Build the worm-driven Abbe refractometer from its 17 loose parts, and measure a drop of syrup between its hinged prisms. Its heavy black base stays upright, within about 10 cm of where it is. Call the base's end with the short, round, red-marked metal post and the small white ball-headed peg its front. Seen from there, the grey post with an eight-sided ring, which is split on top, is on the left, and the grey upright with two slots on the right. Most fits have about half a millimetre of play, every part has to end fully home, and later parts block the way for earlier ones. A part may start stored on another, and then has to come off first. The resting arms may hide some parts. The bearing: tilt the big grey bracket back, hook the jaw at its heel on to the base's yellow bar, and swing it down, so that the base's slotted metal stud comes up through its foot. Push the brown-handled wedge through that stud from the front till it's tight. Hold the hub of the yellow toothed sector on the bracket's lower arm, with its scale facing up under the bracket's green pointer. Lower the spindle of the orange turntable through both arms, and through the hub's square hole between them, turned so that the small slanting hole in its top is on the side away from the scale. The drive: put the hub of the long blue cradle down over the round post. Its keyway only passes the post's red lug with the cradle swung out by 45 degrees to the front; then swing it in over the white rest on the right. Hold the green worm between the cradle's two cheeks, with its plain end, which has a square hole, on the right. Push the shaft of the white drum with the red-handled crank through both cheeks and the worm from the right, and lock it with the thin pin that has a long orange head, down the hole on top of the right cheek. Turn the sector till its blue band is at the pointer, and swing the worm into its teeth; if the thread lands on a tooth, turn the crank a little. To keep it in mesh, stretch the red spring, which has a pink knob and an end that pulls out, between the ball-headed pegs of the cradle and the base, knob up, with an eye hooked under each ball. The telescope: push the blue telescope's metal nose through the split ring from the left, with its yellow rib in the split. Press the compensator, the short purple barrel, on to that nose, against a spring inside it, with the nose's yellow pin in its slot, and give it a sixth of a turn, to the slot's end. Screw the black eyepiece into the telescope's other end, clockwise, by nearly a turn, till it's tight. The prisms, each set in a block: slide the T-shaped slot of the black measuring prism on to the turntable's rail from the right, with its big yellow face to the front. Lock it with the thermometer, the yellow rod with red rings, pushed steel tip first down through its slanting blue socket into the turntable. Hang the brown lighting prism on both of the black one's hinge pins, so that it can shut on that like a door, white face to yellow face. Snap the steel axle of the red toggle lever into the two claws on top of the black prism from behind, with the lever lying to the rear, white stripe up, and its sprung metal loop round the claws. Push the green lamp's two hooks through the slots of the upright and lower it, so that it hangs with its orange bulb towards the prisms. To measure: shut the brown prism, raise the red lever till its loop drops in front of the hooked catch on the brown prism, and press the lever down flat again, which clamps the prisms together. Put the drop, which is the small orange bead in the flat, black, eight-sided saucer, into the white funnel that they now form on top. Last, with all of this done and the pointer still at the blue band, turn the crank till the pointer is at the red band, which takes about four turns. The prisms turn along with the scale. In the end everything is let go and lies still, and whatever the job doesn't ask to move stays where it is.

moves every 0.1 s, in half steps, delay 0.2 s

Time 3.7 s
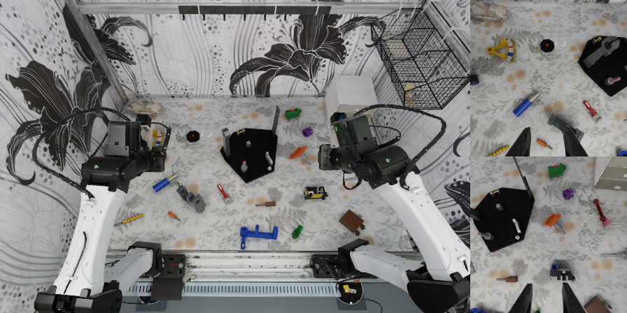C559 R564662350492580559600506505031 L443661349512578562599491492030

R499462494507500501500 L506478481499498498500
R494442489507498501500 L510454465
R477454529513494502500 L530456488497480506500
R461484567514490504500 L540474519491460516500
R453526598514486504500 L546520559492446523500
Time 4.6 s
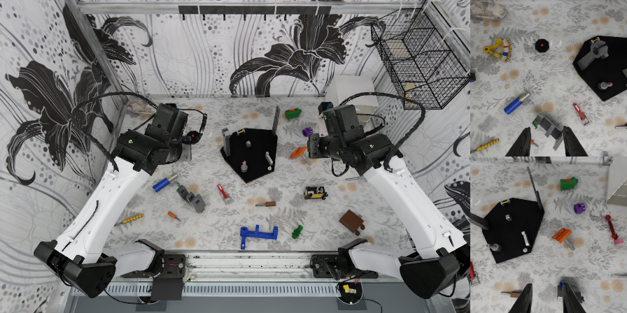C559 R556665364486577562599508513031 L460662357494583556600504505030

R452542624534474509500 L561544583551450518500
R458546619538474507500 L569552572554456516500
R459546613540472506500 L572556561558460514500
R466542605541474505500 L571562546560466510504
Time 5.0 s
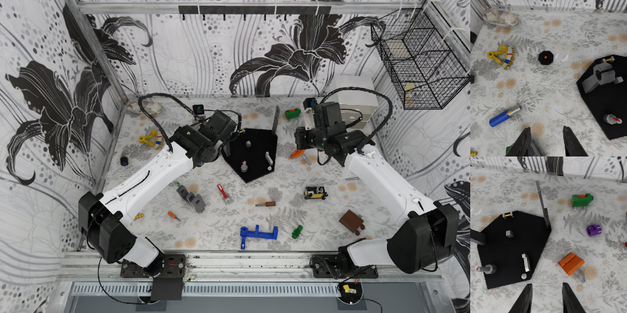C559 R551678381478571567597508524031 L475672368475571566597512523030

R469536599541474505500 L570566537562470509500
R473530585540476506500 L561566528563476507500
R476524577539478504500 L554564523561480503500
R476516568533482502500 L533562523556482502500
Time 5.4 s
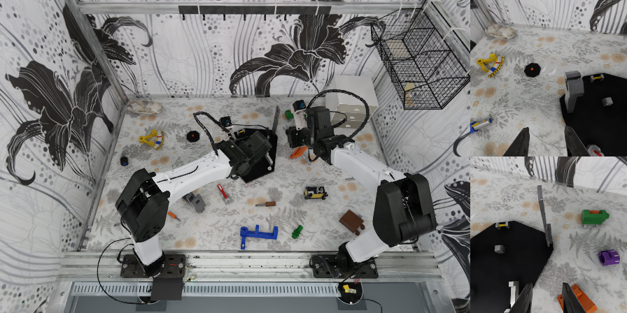C559 R548691394470563571594506534031 L491686373466553578594511534033

R474512562529486503500 L520558528550486500500
R473504551523490504500 L496546539541486500500
R473498547520492503500 L477536546533488502500
R475490541515494503500 L468518549525490504500
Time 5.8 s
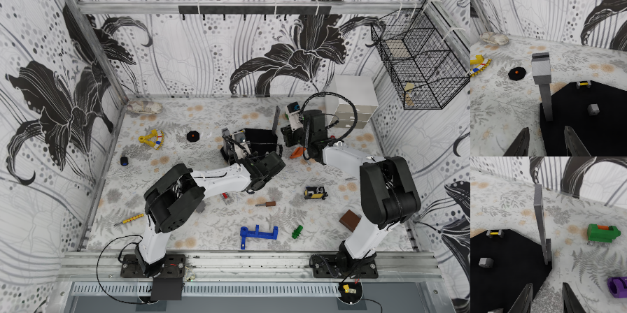C559 R545698401465557575591503540031 L498698376464537585592504538033

R478482539515496503500 L460510547519490506500
R483476532514496504500 L463504536514492508500
R486474524511496503500 L467506527509494509500
R487476518511496503500 L471510514506494511500
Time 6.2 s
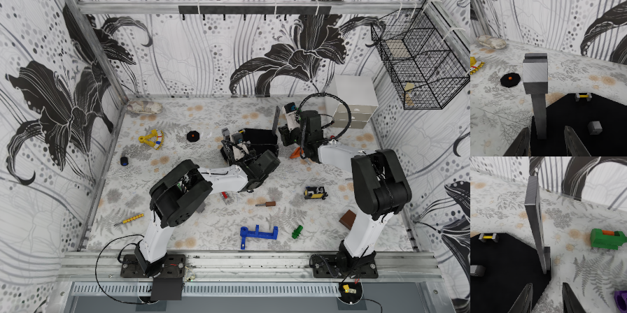C559 R544701405465555576591502541031 L495700383463530588592497540033

R486478517508496502500 L473512505504494511500
R488482516508496502500 L477514499501494511500
R487482514508496502500 L476518497501492511500
R489484513508496502500 L473518496500492512500
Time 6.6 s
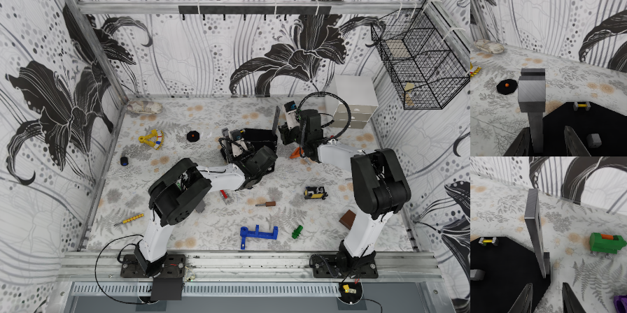C559 R544700406465554576591502541031 L495699385464528589592496539033

R489484513508496502500 L473518496500492512500
R489484513508496502500 L473516496501492511500
R489484513507496501500 L473516496501492511500
R489486513505496502500 L472518495501492511500
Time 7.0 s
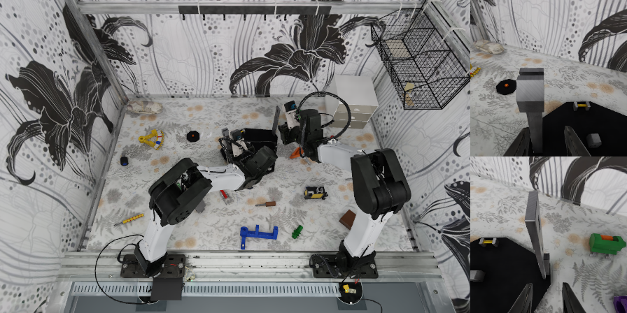C559 R544700406465554577591502541031 L495699386464528589592497539033

R491486512505498502500 L472518495500492512500
R491486509505498502500 L472518495500492512500
R490488507 L472518495500492512500
R491488509 L472518495500492512500
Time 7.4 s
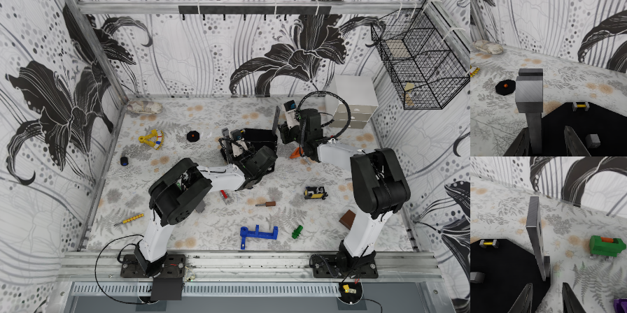C559 R544699406464553577591501541031 L495699386464528589592496539033

R491488509 L472518495500492512500
R490488507 L472518495500492512500
R490488507 L472518495500492512500
R491488509 L475516496500492509500
R491488509 L483508498501494506500
R491488509 L490500499
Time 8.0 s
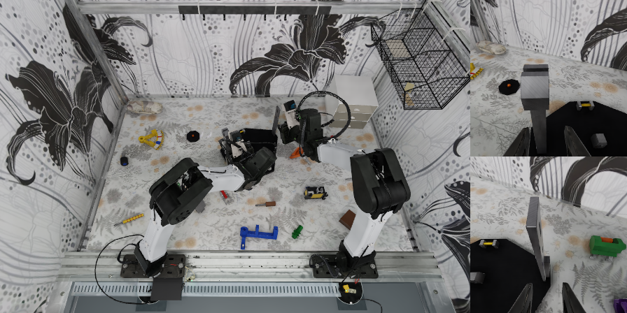C559 R544699406464553577591501541031 L493701385461527588592500540033

R491488509 L495498498
R491488509 L496498500
R492490507
R493492504
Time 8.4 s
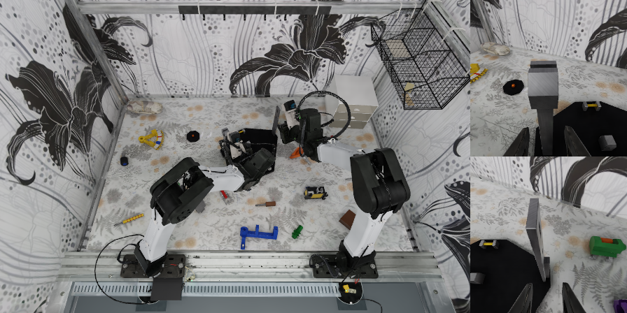C559 R544699407464553577591501541031 L492701385460526588591501541033

R494496501
R496498500
R496498500
R496498500
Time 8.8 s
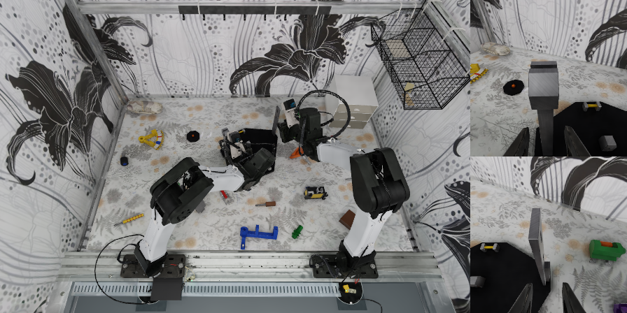C559 R543698407464551578591501542031 L492701385459526588591501542033

hold
hold
hold
hold
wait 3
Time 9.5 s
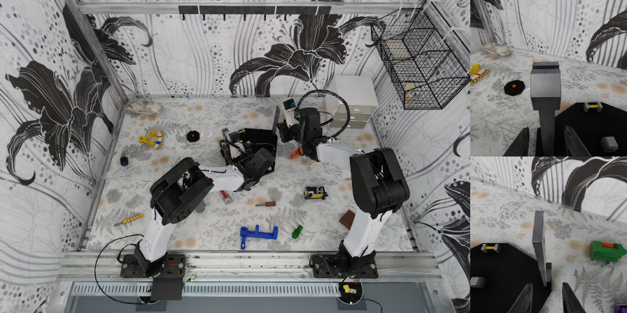C559 R543698407463551578591501542031 L492701385459526588591501542033

R494506510 L496504509
R490512519 L492506518
R487514523 L490508524
R490514519 L495512523
R494510515 L499514519
R497506515 L502514517
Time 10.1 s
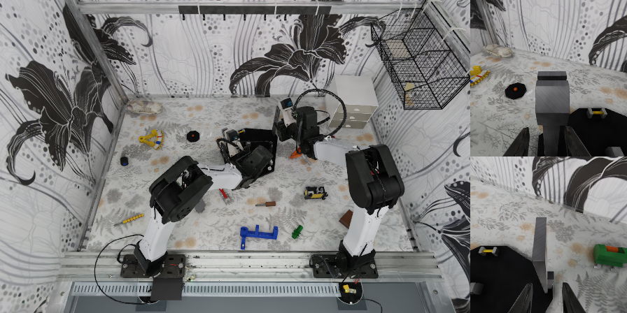C559 R541700410463552577590501543031 L489701388458524587590500544033

R498506513 L505512513
R498506513 L506514515496506497500
R498508513 L505516518496506497500
R497506511 L506516515496506497500
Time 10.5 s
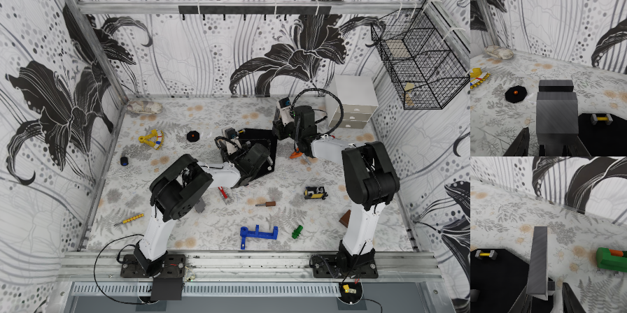C559 R540701413463551577590501543031 L488701390457524587590501544033

R499506507 L508514511496506497500
R502502504 L510510506496506497500
R505502502 L514510504496506497500
R505500502 L511510503496506497500
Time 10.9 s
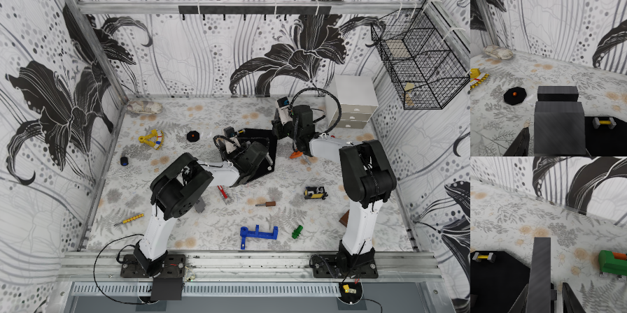C559 R539702414462551577590501543031 L487702392457524587590500544033

R505500502 L511510503496506497500
R505500502 L511510503496506497500
R505502502 L511510503496506497500
R505500502 L511512503496506497500
R505502502 L510510501497504499500
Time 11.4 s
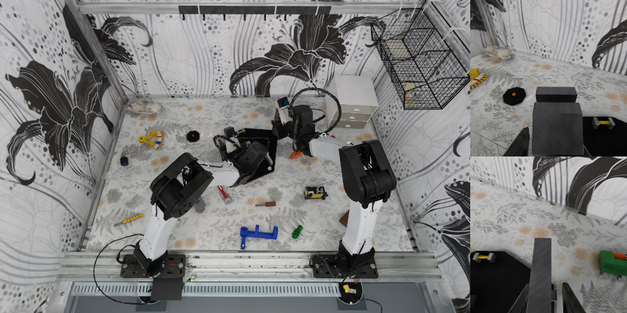C559 R539702414462551577590501543031 L488702392457524587590500544033

R505502502 L507510501
R505502502 L507508501
R505500502 L507506501
R505502502 L507506501
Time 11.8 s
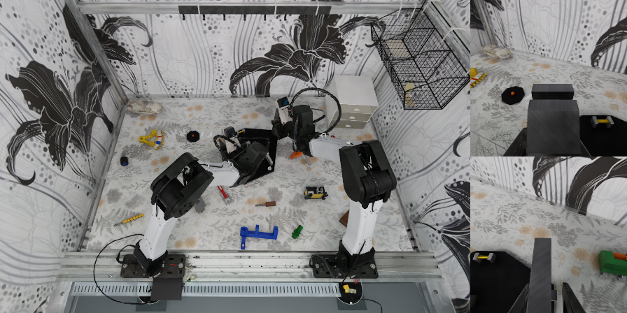C559 R539702414462551577590501543031 L488702392458524587590500543033

R504502500 L507506501
R504500500 L507506501
R504502500 L507506501
R504502500 L507506501
R504502500 L507506501
R504502500 L507504501
R503502501 L505500502
L504498500
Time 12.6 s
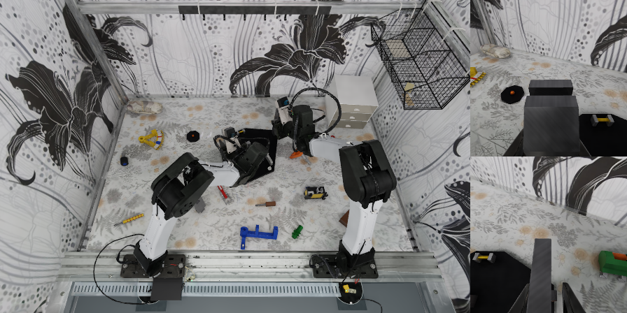C559 R539702414462551577590501543031 L488703392458525587590501543033

L504498500
L504498500
L504498500
L504498500
L503498501
L503498501
L503496501
L503498501
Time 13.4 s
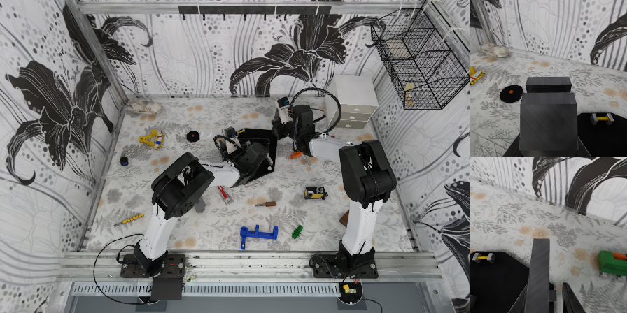C559 R539702414463551577590501543031 L488703392459525588591501542033

R502500499500498500469 L503498501499500498466
R502500499500498500469 L503498501499500498466
R500502500500498500488 L500496500500500500486
R500500500500498500488 L499498498500500500485
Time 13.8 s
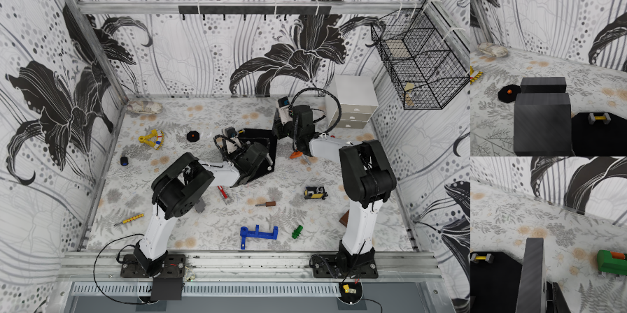C559 R539702414463551578591501542012 L489703392460526588591500542015

R500500500500498500488 L499498498500500500485
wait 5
R501500493500502500490 L502498495500502500490
R502500487 L504500491498504501490
R503500480498504501490 L503500489500506500490
R504502473498506501490 L500500487498506501490
R505502468498508501490 L500500484498508501490
R507502462496508502490 L498500480497508499490
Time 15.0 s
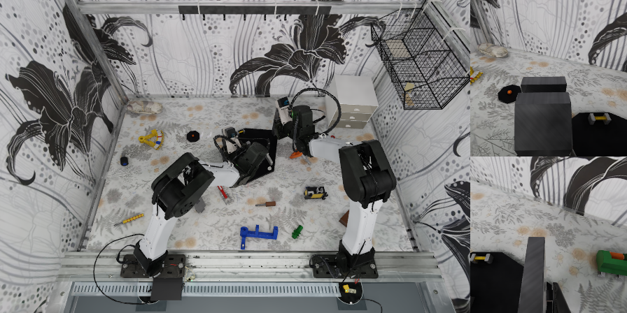C559 R539702414464550579591499541012 L489703392460525588591500541015

R508502459495508503490 L499500478497508499490
R507502458494508501490 L499500478497508499490
R507502458492508502490 L501500477497508499490
R508502457492508502490 L501500477497508499490
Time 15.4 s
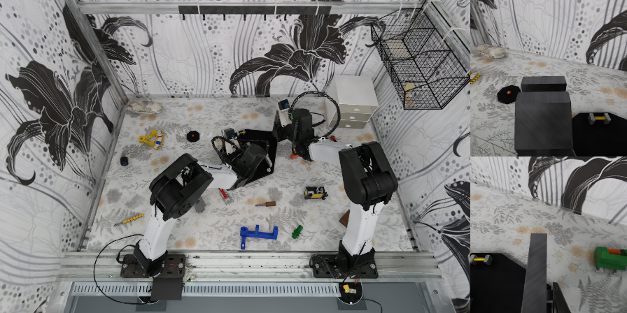C559 R539702411467549581592499539012 L488703391463525590592500538015

R508502457492508502490 L503500476498508501490
R508502457492508502490 L502500474498508501490
R508502457492506502490 L502500474498508501490
R508502457494506501490 L504500473497508499490
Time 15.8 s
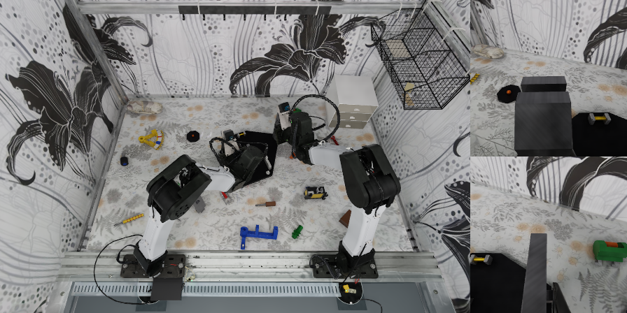C559 R540702408469549582593499536012 L488703390466525591594500535015

R510502456494506501490 L504500475497508499490
R511502458494508501490 L504500475497508499490
R511502458492508502490 L504500475497508499490
R510502456492508502490 L504500475497508499490
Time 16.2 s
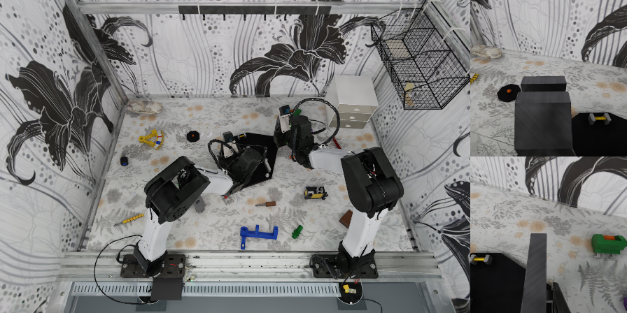C559 R540702405472549582594499533012 L488703388468525592595500533015

R510502456492508502490 L504500473497508499490
R510502456494508501490 L504500475498508501490
R510502456494508501490 L504500475498508501490
R511502458494508501490 L504500475498508501490
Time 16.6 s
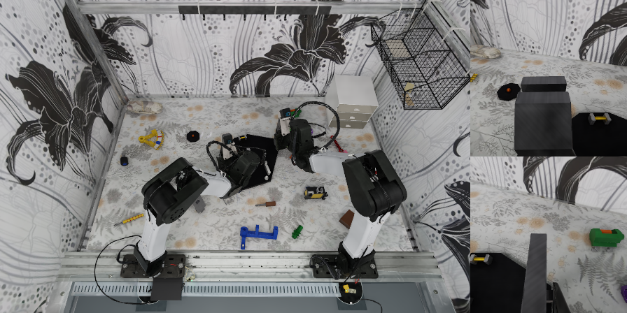C559 R541702402474549583595499530012 L488703386471525592595500530015

R511502458494508501490 L504500475497508499490
R510502456494508501490 L504500475497508499490
R511502458495508503490 L504500475497508499490
R511502458495506503490 L504500475498508501490
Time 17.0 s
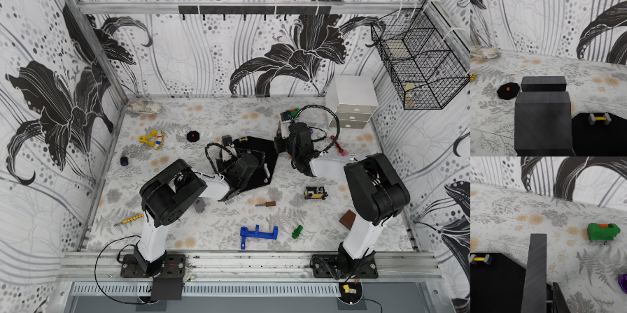C559 R541702398477549584596499527012 L488703384474525593596500527015

R511502462495506503490 L505500477498508501490
R509502463494506501490 L505500479498508501490
R511502462494506501490 L504500477497508499490
R510502465494506501490 L505500479497506499490
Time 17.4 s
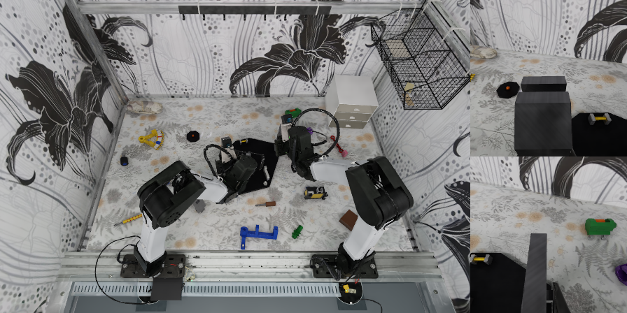C559 R541702396479549584597499525012 L488703383476525594597500525015

R509502470495504503490 L506500481
R509502475495502503490 L505500484
R509502475495502503490 L505500484
R509502475495502503490 L505500484
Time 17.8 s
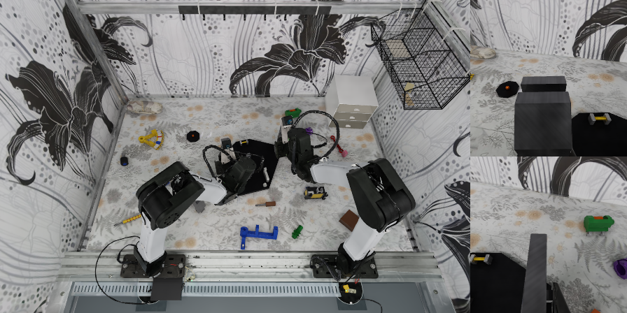C559 R542702394480549585597499524012 L488703382477525594597500523015

R507502476495502503490 L505500484
R508502477495502503490 L503500485
R508502477495502503490 L504500486
R508502477495502503490 L504500486
R508502477495502503490 L504500486
R509502479495502503490 L504500486
R509502479495502503490 L504500486
R507502480495502503490 L505500488
R508502485 L504500491
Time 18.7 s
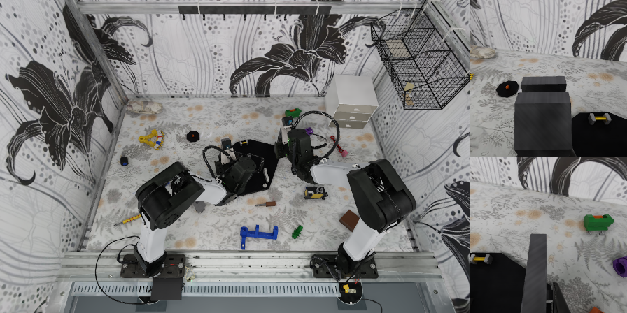C559 R542702393480549585597499523012 L488703381478525594597500523015

R506502485 L502500492
R506502485 L502500492
R508502485 L502500492
R506502485 L502500492
R506502485 L502500492
R507502487 L502500492
R507502487 L502500492
R506502485 L502500492
R506502485 L502500492
R503500494498500501519 L499500498500500500518
R500500500500500500518 L495500503500498500518
R500500500500500500515 L495500503500498500515
L497490511
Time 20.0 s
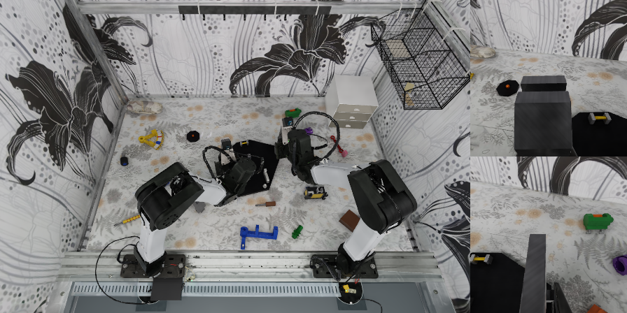C559 R542702393480550585597500523029 L488705380478526594597502522031

R502494487 L503484496504498495500
R505488479499498498500 L506480485504498495500
R507484471 L509478479503498494500
R509482475499498498500 L504474486505496493500
